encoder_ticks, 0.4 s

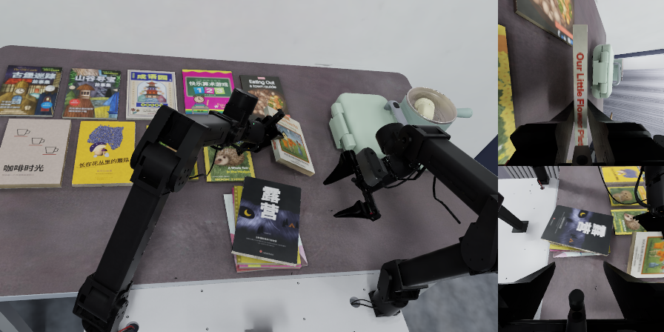R joints 0 75 55 -69 -41 -89, 204 -190 137, -1 66 -75, 100 -1 -1, 87. L joints -36 131 92 3 32 -61, 431 -115 83, 25 -83 -49, 1 -51 86, 17. Camera -251 201 839, 60 -23 -77, -14 -97 18
2053,2903,2669,1263,1582,1037,87,1636,3542,3096,2084,2414,1352,17

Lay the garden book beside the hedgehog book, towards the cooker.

2053,2903,2669,1263,1582,1037,88,1622,3571,3131,2028,2375,1380,67
